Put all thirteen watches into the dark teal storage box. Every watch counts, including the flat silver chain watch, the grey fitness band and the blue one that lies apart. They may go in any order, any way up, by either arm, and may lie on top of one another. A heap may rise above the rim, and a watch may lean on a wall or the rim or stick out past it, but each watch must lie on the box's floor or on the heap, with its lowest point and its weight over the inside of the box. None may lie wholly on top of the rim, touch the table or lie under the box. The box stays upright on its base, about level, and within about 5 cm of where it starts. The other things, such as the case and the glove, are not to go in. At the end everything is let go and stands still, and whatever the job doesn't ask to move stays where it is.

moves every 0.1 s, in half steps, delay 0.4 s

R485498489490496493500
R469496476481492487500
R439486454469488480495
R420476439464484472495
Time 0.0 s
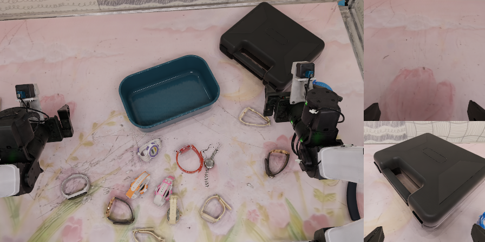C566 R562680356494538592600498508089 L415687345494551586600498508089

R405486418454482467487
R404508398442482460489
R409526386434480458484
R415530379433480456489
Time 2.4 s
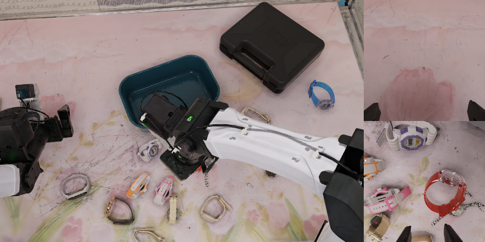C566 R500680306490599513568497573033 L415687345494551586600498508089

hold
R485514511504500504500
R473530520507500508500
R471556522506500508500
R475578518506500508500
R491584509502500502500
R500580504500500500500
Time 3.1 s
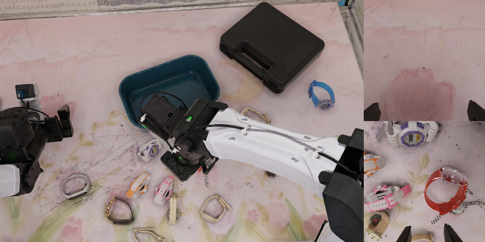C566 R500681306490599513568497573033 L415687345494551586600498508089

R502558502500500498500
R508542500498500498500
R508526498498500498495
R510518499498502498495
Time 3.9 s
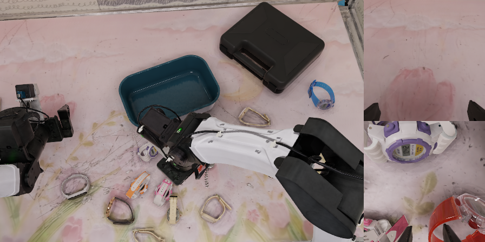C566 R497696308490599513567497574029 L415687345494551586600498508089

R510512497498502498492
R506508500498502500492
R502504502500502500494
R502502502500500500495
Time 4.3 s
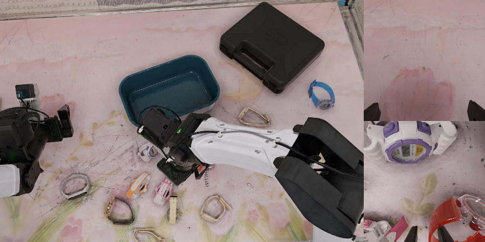C566 R497697308490599513567497574018 L415687345494551586600498508089

R502500500500500500495
R502500500500500500495
R502500498500500500495
hold
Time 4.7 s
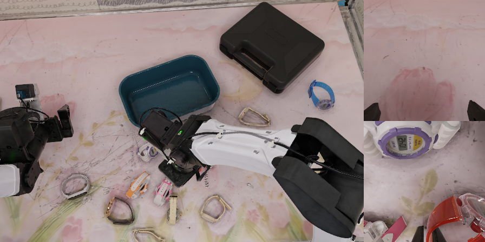C566 R498698307490599513567497574006 L415687345494551586600498508089

R502500498500500500506
hold
R517478489494500494500
R531458478491500487500
R523416491493500488500
R507378508494500492500
R473372542506500506500
R458388558511500517500
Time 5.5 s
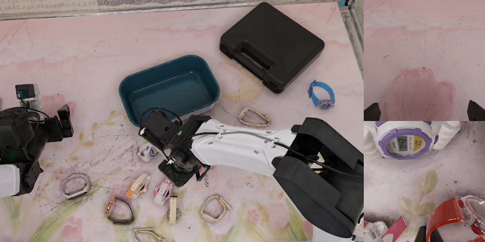C566 R498698307491599512567497574004 L415687345494551586600498508089

R478432537507498510500
R493462516
R500478502
R498480500
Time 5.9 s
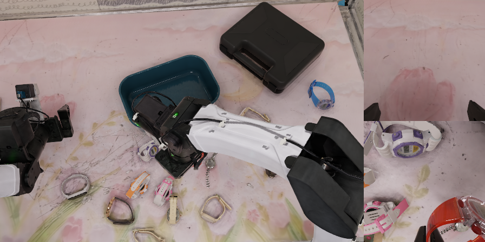C566 R498688309494599510567497574004 L415687345494551586600498508089

R496480502
R494478504
R494478506
R492482506
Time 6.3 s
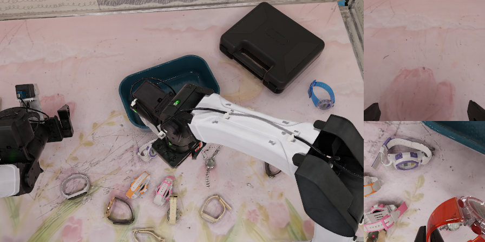C566 R496682313491599513568497573004 L415687345494551586600498508089

R496488502
R498492500
R500494500
R498494502
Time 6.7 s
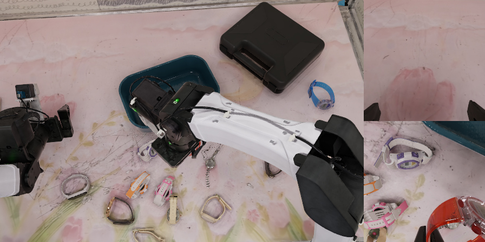C566 R496680313491599512567497574004 L415687345494551586600498508089

R498494502
R498494502
R498496502
hold
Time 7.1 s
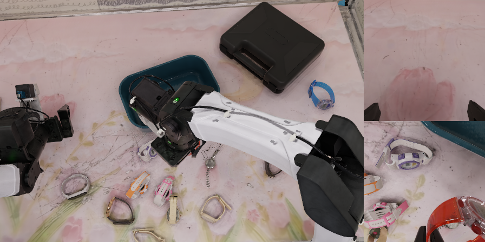C566 R496680313491599512567497574004 L415687345494551586600498508089

hold
hold
R501492518500504500500
R502484538500508500500
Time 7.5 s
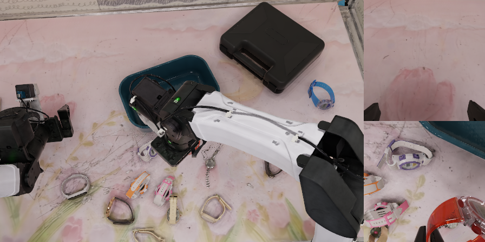C566 R496679313490599513567497574004 L415687345494551586600498508089

R505476578502512500500
R514480607500514498500
R520502629496516494500
R524518640493516492500
R522548634491514491500
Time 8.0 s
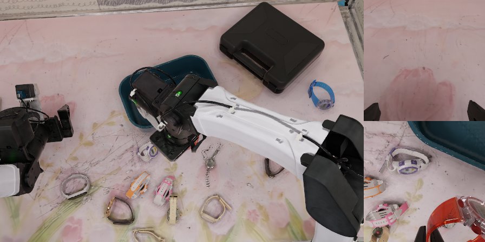C566 R495675317487598515569498573004 L415687345494551586600498508089

R520572625491512491500
R517610579491510491500
R512636541490510493500
R506638508490508495500
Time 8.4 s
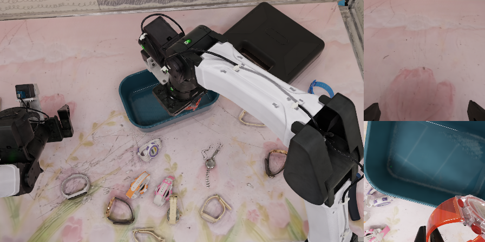C566 R496669341486597521577497564004 L415687345494551586600498508089

R494630502494506498500
R492608506498506500500
R492592506
R494568504498504500514
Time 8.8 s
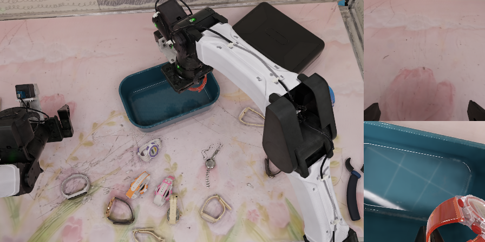C566 R500679356489597520581497558004 L415687345494551586600498508089

R494556500496504498513
R498552496494504496509
R503552490492504496500
R503552490492504496500
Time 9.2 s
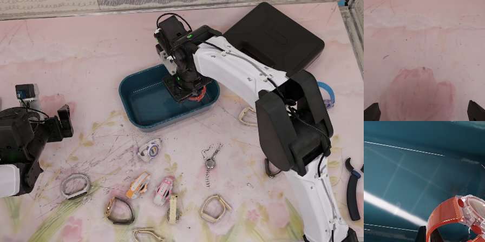C566 R499690356490597520582497557004 L415687345494551586600498508089

R503550488492504494500
R505546488492502494500
R505532488494502496500
R500512494
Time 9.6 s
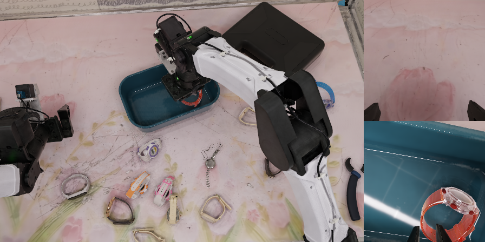C566 R498691358488597522582497557016 L415687345494551586600498508089

R496498498
R496494502
R498494502
R500494502
